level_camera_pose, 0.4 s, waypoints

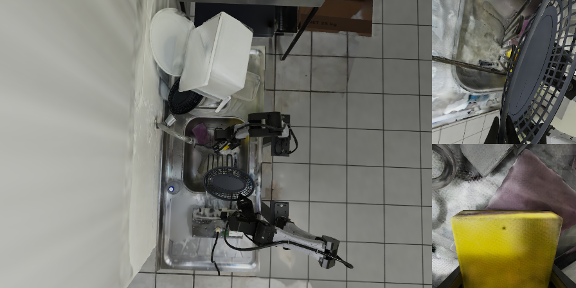R 74 1454 132, -11 99 -7, -53 0 85, 72. L 114 1194 -154, -22 77 60, -22 -64 74, 5. Camera 1480, 0 100 8, 100 0 0
R518864283489599493447500585072 L528798211478577560478436574005

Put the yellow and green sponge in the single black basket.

R518860283489599493447500585068 L529798211478577561478436573000
